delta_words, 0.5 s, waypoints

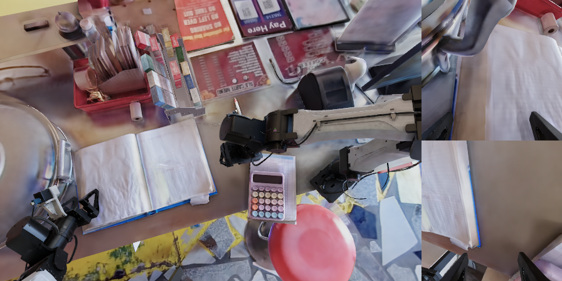R 56 687 153, -37 92 -10, 89 38 24, 59. L -403 732 43, 3 62 78, 90 -35 24, 89. Camera 910, -1 95 30, 100 1 0

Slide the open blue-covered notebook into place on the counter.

R right 0 open 1 L right 19 down 11 away 15 tipaway 0 open 1
